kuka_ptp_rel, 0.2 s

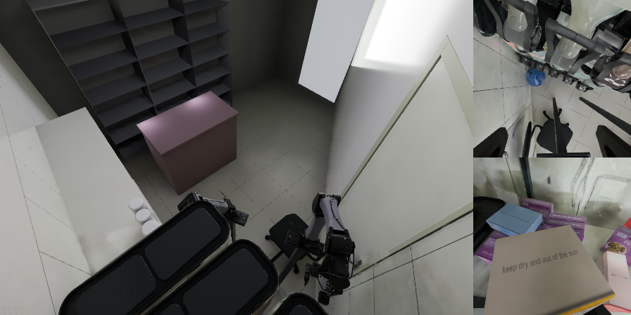R joints -38 130 26 72 -25 -16, 345 -407 165, 87 -14 -48, -16 -99 1, 61. L joints 13 78 98 -84 7 11, 278 273 514, 44 -2 -90, -1 -100 1, 92. Camera 554 42 1526, -59 -25 -77, -39 92 0

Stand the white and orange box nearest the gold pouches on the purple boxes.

R: PTP_REL {A1 -0.01, A2 0.55, A3 0.72, A4 0.36, A5 -0.19, A6 0.01}
R: GRIP(54.7)
